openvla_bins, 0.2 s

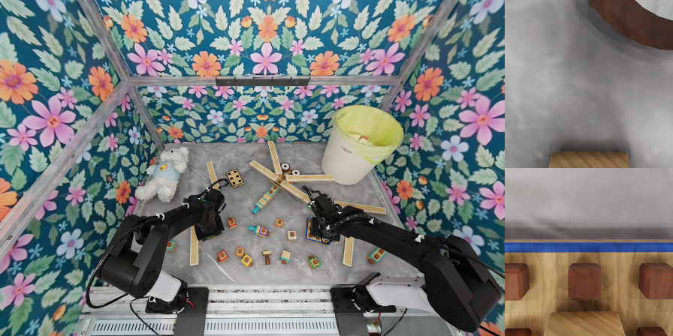R 273 259 767, 6 43 90, 97 19 -16, 36. L -164 277 782, 0 62 78, 92 -31 25, 31. Camera 799, 0 -62 -78

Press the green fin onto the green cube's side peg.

128 128 128 128 128 128 99 128 128 128 128 128 128 0
